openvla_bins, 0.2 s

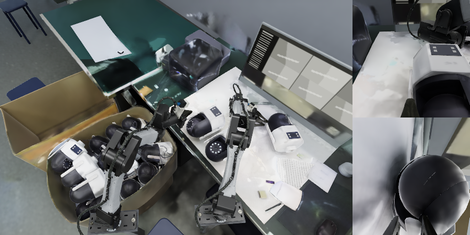R 473 29 1086, 93 35 8, 30 -63 -72, 28. L 70 -26 1036, 82 -32 47, 54 69 -48, 0. Camera 981, -1 -55 -83

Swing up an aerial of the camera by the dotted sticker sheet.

128 129 129 128 129 129 0 128 128 128 128 128 128 0
